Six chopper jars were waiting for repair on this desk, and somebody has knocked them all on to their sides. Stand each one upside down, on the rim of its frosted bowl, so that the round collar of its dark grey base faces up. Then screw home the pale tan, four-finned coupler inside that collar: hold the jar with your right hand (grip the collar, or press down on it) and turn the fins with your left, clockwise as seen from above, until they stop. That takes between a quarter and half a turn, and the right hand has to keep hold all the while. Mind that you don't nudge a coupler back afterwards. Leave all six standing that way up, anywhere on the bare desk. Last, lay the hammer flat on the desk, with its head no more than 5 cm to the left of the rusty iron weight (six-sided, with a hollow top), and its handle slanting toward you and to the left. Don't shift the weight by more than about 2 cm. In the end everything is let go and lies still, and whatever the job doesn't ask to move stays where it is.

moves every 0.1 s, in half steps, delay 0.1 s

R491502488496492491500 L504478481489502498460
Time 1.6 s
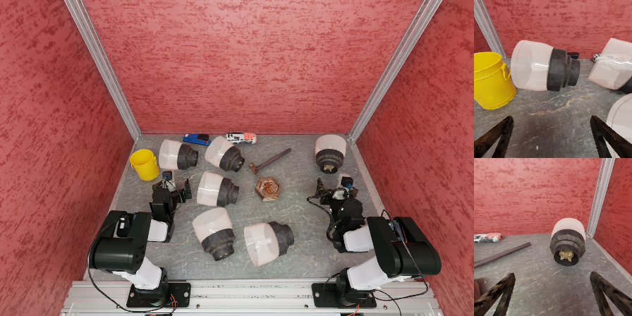C552 R593688373503507600600499497096 L438699378499526596600498502095

R484504477495486481500 L509456461480504495460
R481502473495484481500 L510448459480504495460
R478502471495480476500 L527454458474506494476
R476504470494478475500 L544488452458510492485
R473508466491476472500 L558500441451512492500
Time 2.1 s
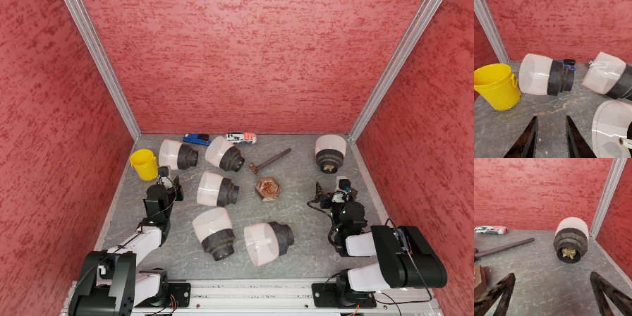C552 R591688369497509600599491504096 L440687373501530595600496500033

R471510462490474469500 L561494439453512493500
R469516461489474468500 L565498441452512495500
R469524461488474470500 L560506445454510496500
R468528460485474470500 L562510446453508498500
R469530459485472470500 L563504447456508500500
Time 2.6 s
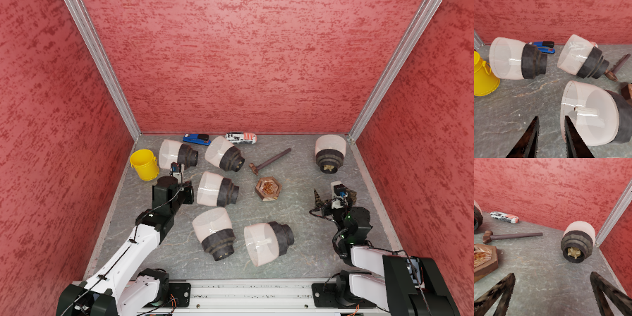C552 R586687362485513598595474518096 L455683364513552585599491490032

R470528460487474471500 L560500452461506500500
R469534459485472470500 L561498455461506500500
R466538455481470468500 L559498454460504502500
R469536459482474471500 L551494460464504502500
R467534453481470468500 L554488460464504502500
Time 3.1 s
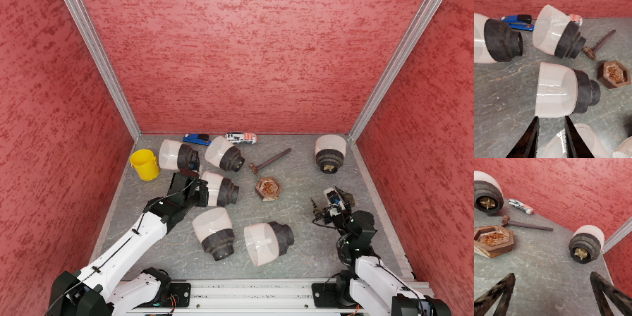C552 R581688356474520594585459532096 L470681356521569569598487483032

R463536448481468466500 L555486458463504504500
R469526461484474472500 L539488465470502503500
R466516459487470471500 L536486466472502504500
R462514455486468469500 L534486462469502505500
R456512444483462465500 L544480463467504504500
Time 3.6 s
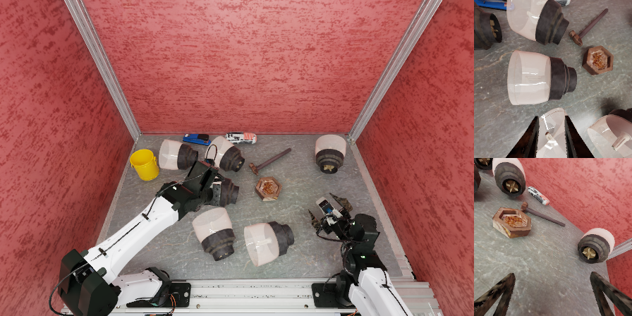C552 R577692348465532588572448547096 L481678351523581555597486480032

R455508439484458463500 L549478459468506502500
R457512438483458462500 L540482459470504503500
R458520436480458463500 L533484459470504503500
R458518436480456463500 L529484462472504504500
R460510437484456463500 L526486464474504505500
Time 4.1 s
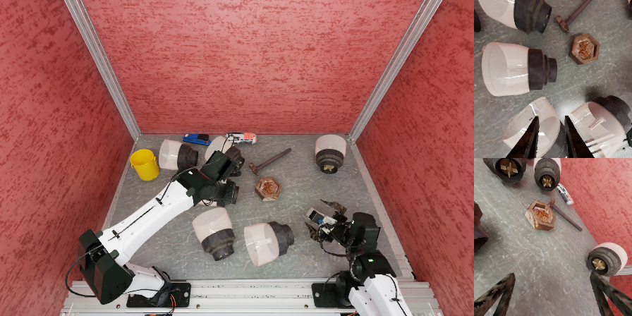C552 R570692338455547576546439565096 L492672347524588541596484478032

R464506439484456463500 L525488466476504505500
R465506440483458465500 L522488466476504505500
R472506444482460464500 L518490469478504506500
R474504445483462465500 L516490472479504504500
R479502448485464466500 L513492473481502505500
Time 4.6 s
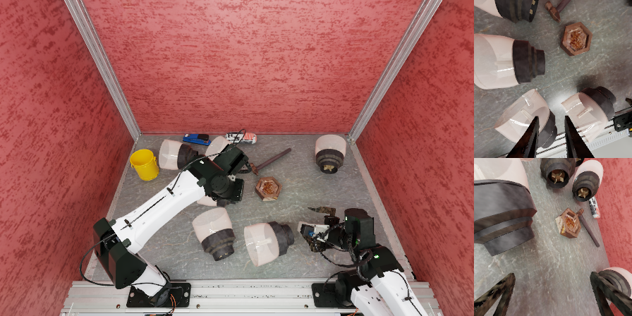C552 R562692329448563557513439578096 L498669344524592531596483477032

R483502450486468469500 L513492473482502503500
R494502466491480476500 L509496477486502504500
R497502470491482479500 L502498480483478497500
R495502474493482480500 L496500484482458492500
R493496477495484485500 L495500488482456492500
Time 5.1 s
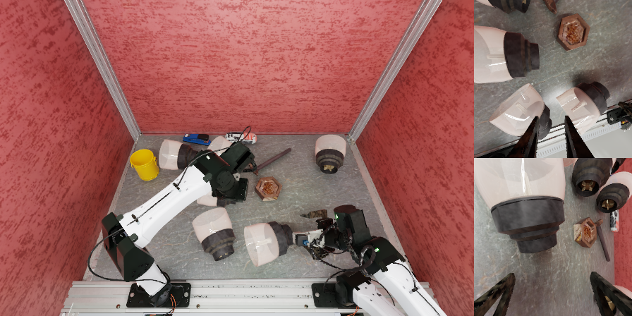C552 R558692322449575543489445583096 L500668341523594525596481481032

R492498482496486486500 L497498489483452490500
R493500484498488487500 L499498490483450490500
R490498485498486487500 L498498492484448488500
R492500491499488490500 L498498492482442487500
R493502496500492493500 L498498492480436486500
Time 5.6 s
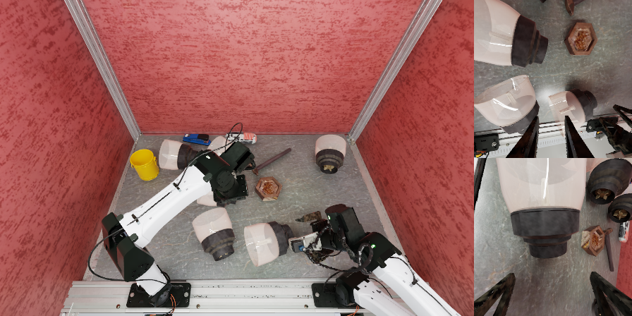C552 R556693319452580536477449583096 L500668341523594524596474512032

R495502497499494495500 L500498493482444487500
R497498498 L500498493480438486500
R497494501 L500498493480430483500
R497490501 L498498492482446487500
R497490501 L498498492488464493500
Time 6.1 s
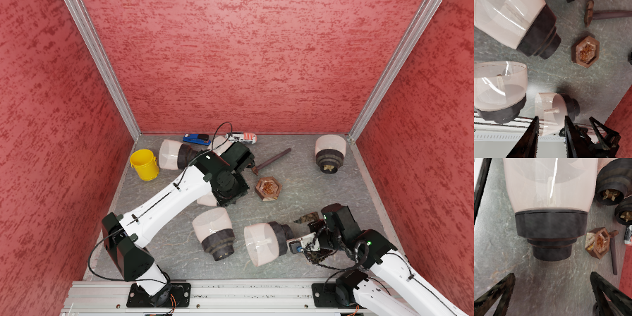C552 R555695318453582533473451583096 L501668340523594524582468548032

R497490501 L498498492492482498500
R497490501 L498498492494490499500
R498492499 L498498492495496501500
R498496499 L498498492
L498498492
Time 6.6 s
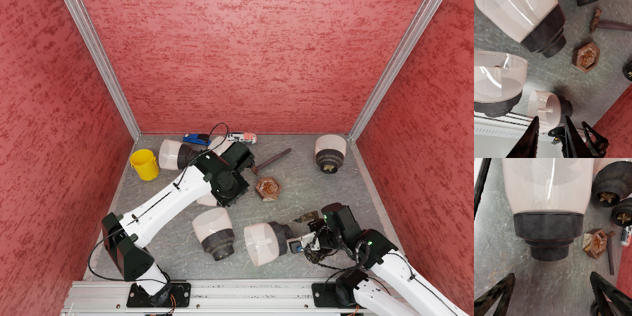C552 R555693319453581534472450582096 L501668340523594524575467558032

L497502494
L499504495
hold
hold
hold
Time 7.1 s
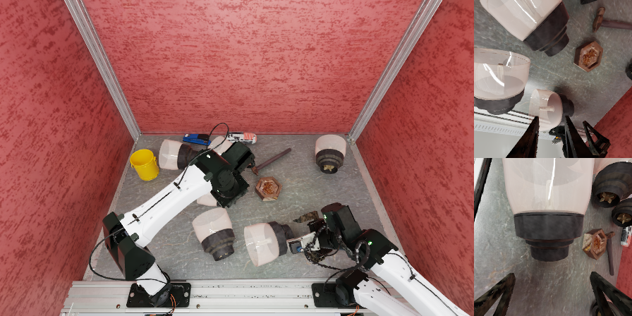C552 R555693319453582534472450582096 L501668339522595522575469558032

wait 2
R489526507502502501500
R477552516
R474564522
R474570529499508502500
R470556536504510505500
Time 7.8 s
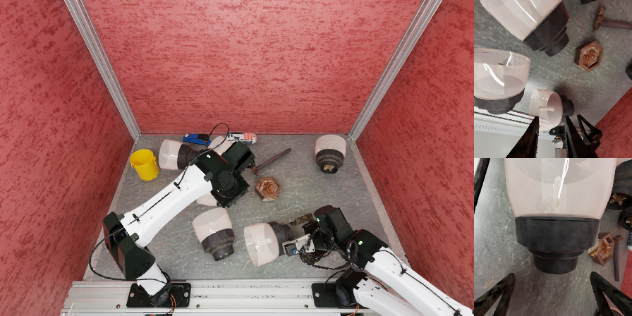C552 R552701319454583531469452582096 L501668339522595522575469558032

R468544535506508506500
R473534531505508507500
R479522527507508508500
R484520519505506507500
R491516511504506505500
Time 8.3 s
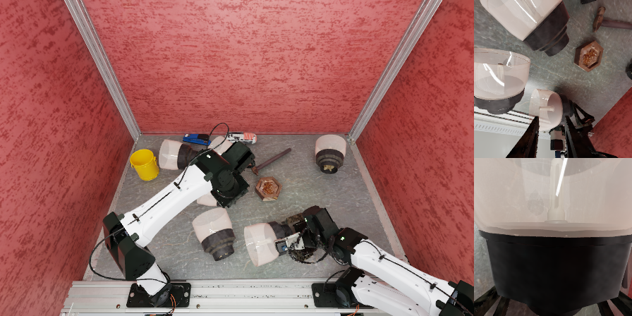C552 R548708323455583533471452583096 L501668339522595522575469558032

R496514507501504503500
R501512503501504503492
R502514501499504502492
R503514499499504502495
R504514498
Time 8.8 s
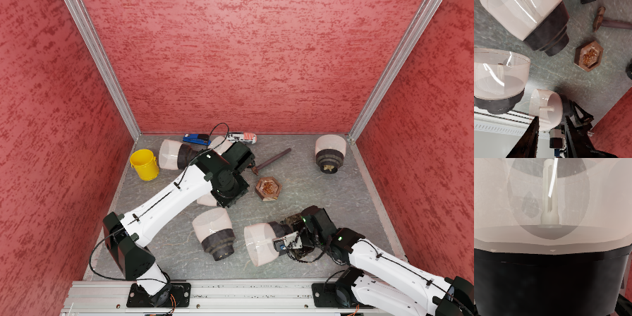C552 R546708325454582534472450582089 L501668339522595522575469558032

R504512498
R502506501
R503504499497502501471
R503504499498502499471
R501504498498500499483
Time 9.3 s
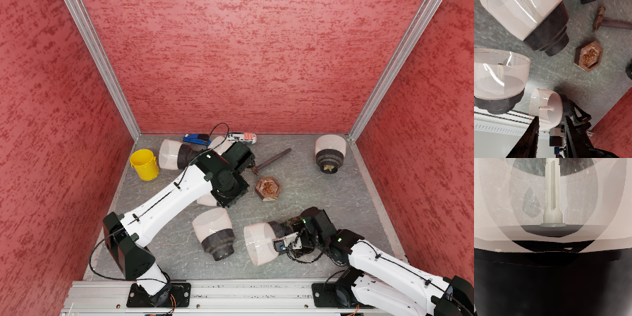C552 R546710325453581535473450582077 L501668339522595522575469558032

R502504497498500499483
R503504499498500499483
R501492498
R502482497
R502458497
R502434497
R498436499
R489440507508498507490
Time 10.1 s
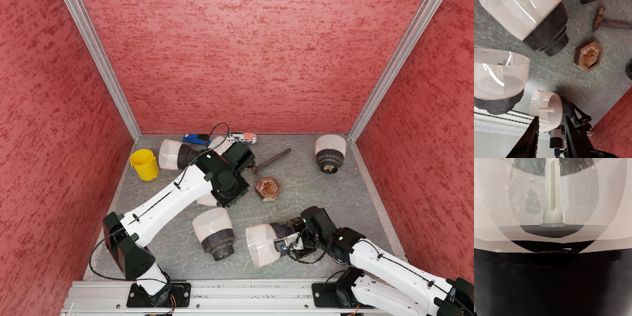C552 R548708323457585531472455585077 L501668339522595522575469558032

R483448513510498511490
R481450517512498512490
R478446522513498514490
R475446523514498515490
R476450521514498515490
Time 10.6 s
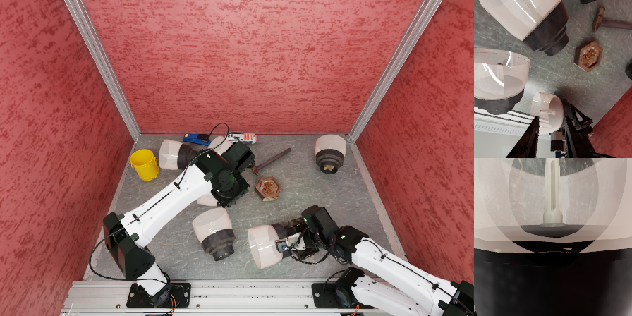C552 R550707322459586530472457585077 L501668339522595522575469558032

R480464514510496511490
R486482508505498507490
R488492505502498504490
R492496502
R495498501
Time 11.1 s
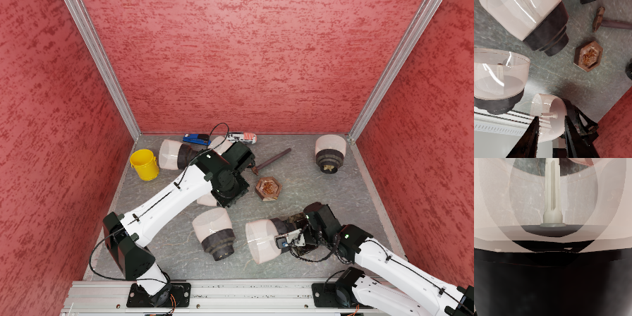C552 R548702324455583534473451583077 L501668339522595522575469558032

R495500501
R496500502
hold
hold
hold
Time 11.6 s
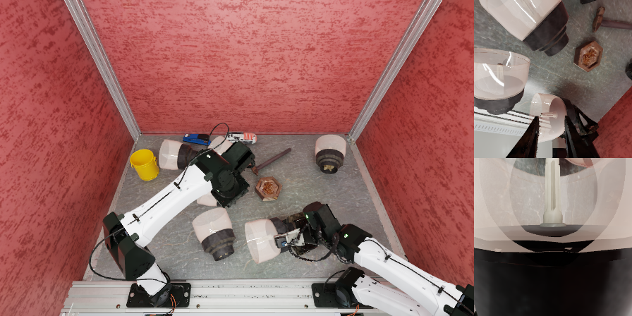C552 R547702324455582534473451583077 L501668339522595522575469558032

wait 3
R501482498507494492490
R501464498515488486490
R504456498524482475490
R515460497530482464490
R525468496531484455490
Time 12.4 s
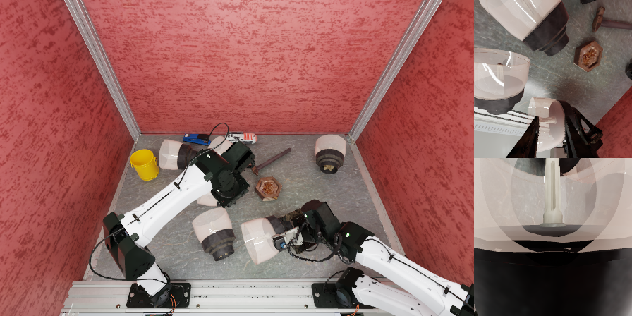C552 R544695325454581537465445576077 L501668339522595522575469558032

R532472498533486452490
R533470503534488450490
R532468509536490449490
R530470513537492448490
R529472514538492446490
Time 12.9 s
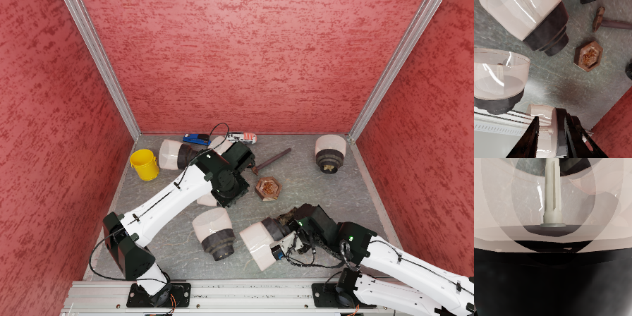C552 R542686323464580547444441558077 L501668339522595522575469558032

R528474516540494447490
R527472518541494445490
R525472521543494446490
R522470522546494446490
R521470524547496447490
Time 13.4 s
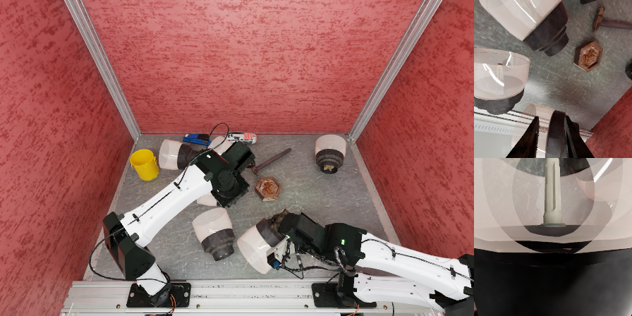C552 R539680322475577559424447538077 L501668339522595522575469558032

R520470525550496446490
R519470527550498446490
R519468527553498445490
R517470526555498446490
R515470525556496444490
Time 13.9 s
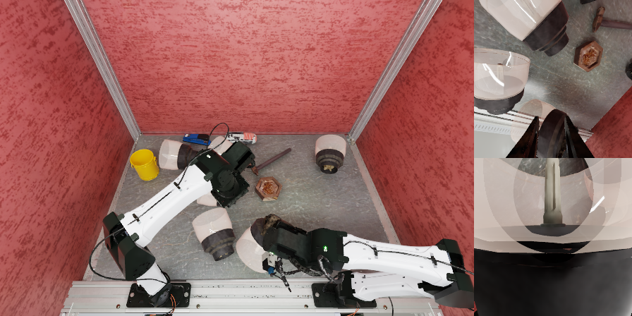C552 R533677323485568572411459519077 L501668339522595522575469558032

R515474525557498445490
R513474526556498447490
R515474525557498450490
R514472524555498453490
R517470522553500457490
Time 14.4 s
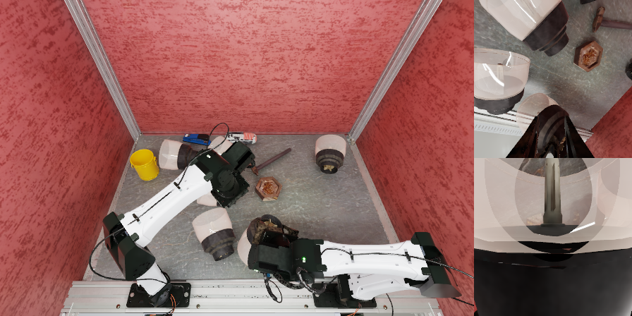C552 R529677323492555583403478505077 L501668339522595522575469558032

R521476519550500458490
R524478519547500458490 L523506484494506499500
R527478518546500460490 L550512466487512499500
R529484517545502459490 L567516456481518501500
R532492516543502458490 L569522450476518502500
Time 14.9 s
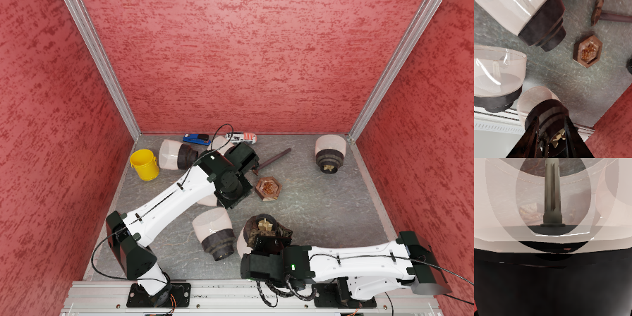C552 R525676323493544589401487498077 L505668337523595520578469555032

R535504516539504460490 L556524452475514504500
R539512516536506466490 L549522452475512504500
R539514516533506471490 L542520455476512505500
R541514517532506472490 L539520458476510505500
R539508516530506476490 L532522461478510506500
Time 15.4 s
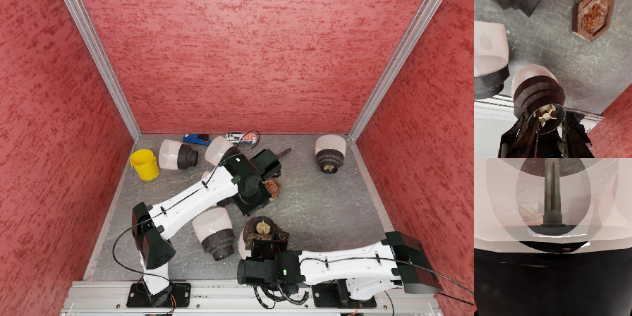C552 R524681323494540591400494496077 L518671329525597506584475548032

R539506516531506474490 L528522463478508506500
R540498514530506473490 L514516471483504506500
R542496515530506473490 L512514475483504506500
R543496514530506473490 L511512477483504506500
R545498515528506472490 L510512478484504507500
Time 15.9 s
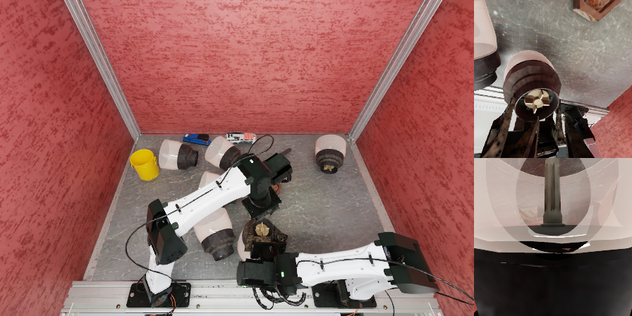C552 R524685323494539592400493496077 L524673325524597498587480545032

R543502514526506471490 L509516477484504507500
R544504512526506471490 L504516477484506507500
R546506513524506470490 L503516479484506507500
R546506513523506472490 L502518480487504506500
R547506511522504471490 L501522482490504506500
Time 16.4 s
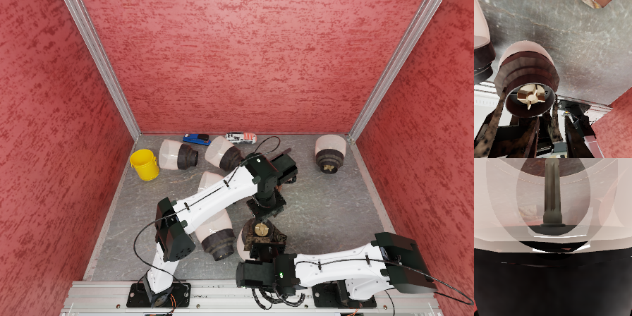C552 R523685323494536593400493497077 L527675324523597492588483544032

R547506511520504470490 L497522485490502506500
R547506511520504470490 L496520486492502507500
R547506511519506472490 L493520489492502507500
R547506511517506471490 L493518489492502507500
R543504509516506472490 L494518490492502507500
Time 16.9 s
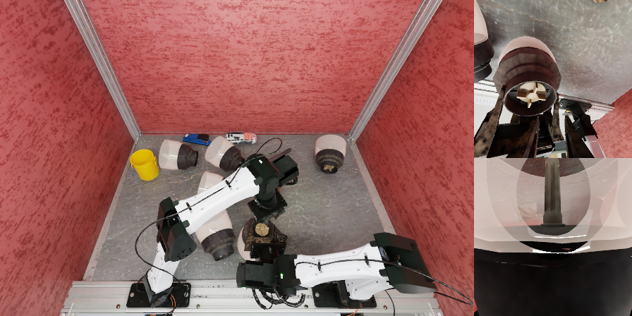C552 R524685324495533594400494497077 L528675323523597491589483543032

R534502506513504478490 L494518490492500507500
R525500505510502483490 L494518490493500505500
R514496504506502490490 L493516492494500506500
R506494501503502495490 L494510494
R502492501 L499502497
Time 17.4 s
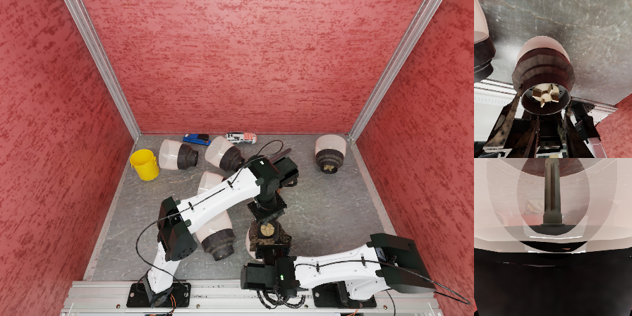C552 R529686324499528596400504498077 L527677322521597488589486543032

R499492502
R497492501
R495492501
R495494501
R493494500
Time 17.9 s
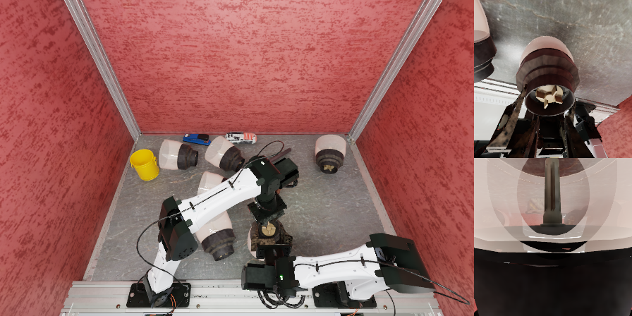C552 R529686324500528596400506499077 L527678321520597487589487543032

R495494501
R495494501
R496496500
R496496500
R496496500
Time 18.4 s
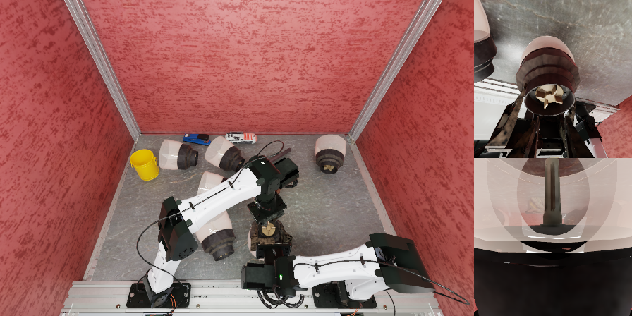C552 R529686325500528596400507498077 L527677321520597488589487543032

R496498500
hold
R498504499 L500500500495476501500
R498510499 L500500500490450506500
R500510500 L500514500487442511500
R500510500 L500526500485442514500
R503510499 L500536500486460515500
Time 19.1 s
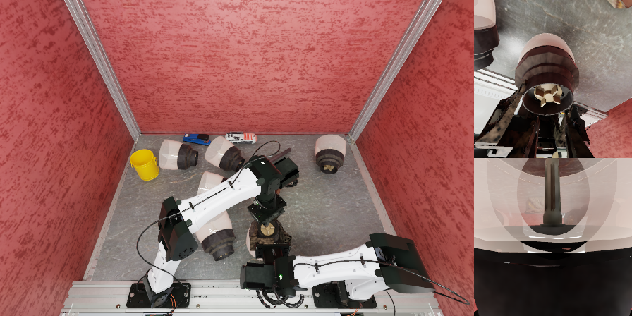C552 R528686325500528596400504498077 L528678321520597488580491559032

R504510500 L498540499487474514500
R505510499 L498538499490484513500
R505510499 L497526498493490508500
R505510499 L497522498494494506500
R505510499 L497522498494496506500
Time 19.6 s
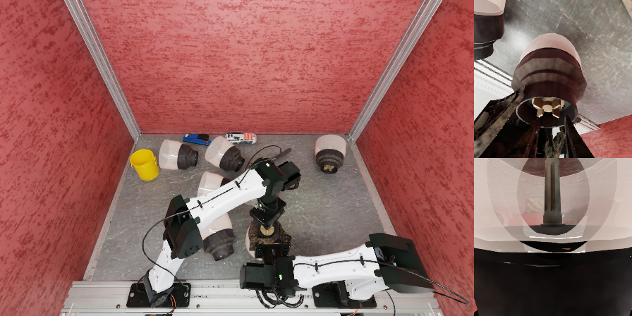C552 R528686325500528596400504498077 L528683321515598485572500570032

R505508499 L497526498493498508500
R504506500 L497530498493498508500
R504504500 L495526497496498507500
R504504500 L495516497497498505500
R503504499 L495510497
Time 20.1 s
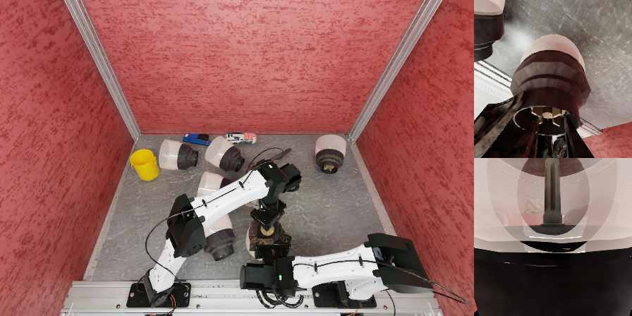C552 R528686325500527596400504499077 L528686321512598483571504570032

R503504499 L497508498
L497508498
L497508498
L497508498
L497508498
L497506498
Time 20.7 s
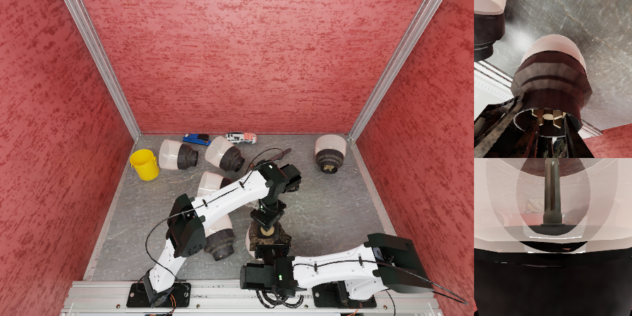C552 R528686325500527596400503499077 L528686321511598482571504570032

L498504499
hold
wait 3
L500500500504534493500
L500498500508570486500
L499500502512600479500
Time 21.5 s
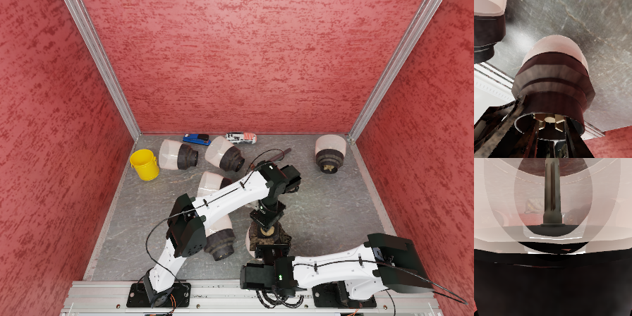C552 R528686325500527596400503499077 L528687321511598482575504566032

L499498502514616476500
L501498503515624474500
L501496503515626474500
L502498504516628472500
L501498505516630472500
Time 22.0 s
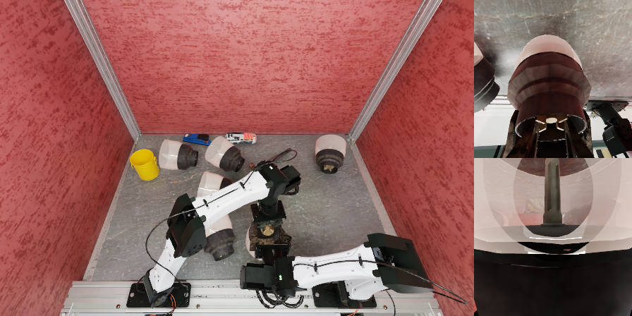C552 R528686325500527596400503499077 L527687321511598481599490507032

L501500505516632472500
L503500506516632472500
L503500506515620474500
L505502507514606476500
L505502507512584479500
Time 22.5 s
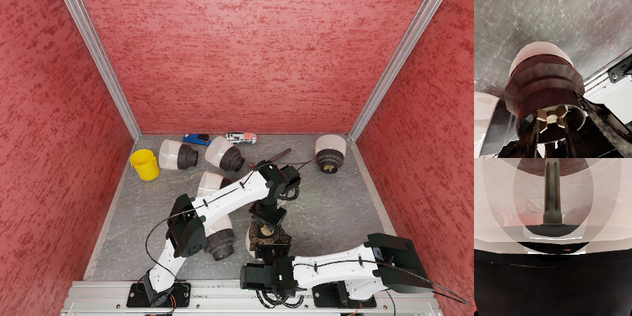C552 R528686325500527596400503499077 L526687322510597480576479438032

L505502507510568483500
L504502505507546488500
L504502505505528491500
L504502505503516495500
L504502505503510495500
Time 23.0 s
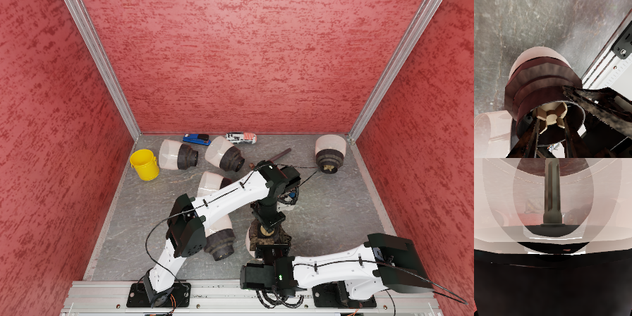C552 R529686325500527596400503499077 L526687322510597479551477417032

L504502505502508497500
L503502506502506497500
L504502505
L504502505
L504502505
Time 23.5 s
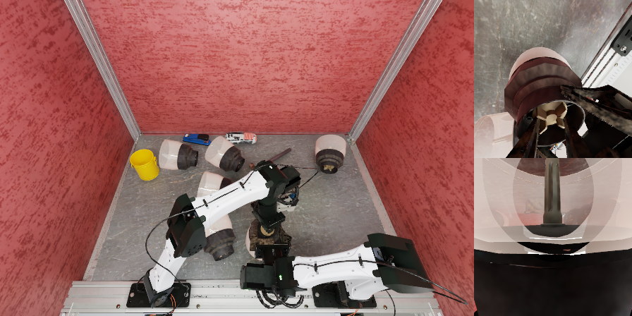C552 R529686325500527596400503499077 L526687322510597479547477415032

L504502505
L504502505
L504502505
L504502505
L505502503505534491500
L505502503509570484500
L505502503513600478500
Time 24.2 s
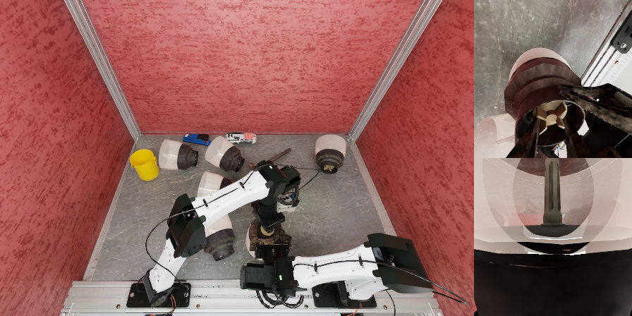C552 R529686325500527596400503499077 L526687322510597479540477411032

L505502503514614476500
L505502503515622474500
L505502503515626474500
L503502502515628474500
L502500501515628474500
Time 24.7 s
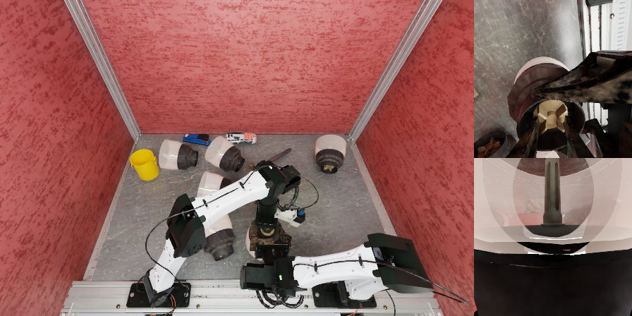C552 R529686325500527596400503499077 L527687323510597480473483405032

L500500500513616478500
L500500500512604479500
L500498500509582484500
L498498499507564488500
L497498501506542494500
